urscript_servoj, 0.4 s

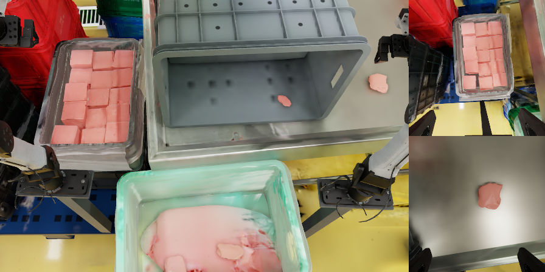R joints -16 96 94 -76 -3 -14, 336 -527 169, 23 0 -97, -4 -100 -1, 95. L joints 13 75 97 -83 6 11, 270 486 277, 48 1 -88, 1 -100 -1, 95. Camera -317 7 938, 45 0 -89, 3 -100 2
servoj([-0.2776, 1.6688, 1.6459, -1.3271, -0.0553, -0.2415]) # right
rq_move(0) # right
servoj([0.2319, 1.3168, 1.6891, -1.4556, 0.1022, 0.1972]) # left
rq_move(0) # left

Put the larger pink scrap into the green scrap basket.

servoj([-0.2962, 1.8775, 1.7020, -1.3007, -0.0206, -0.2617]) # right
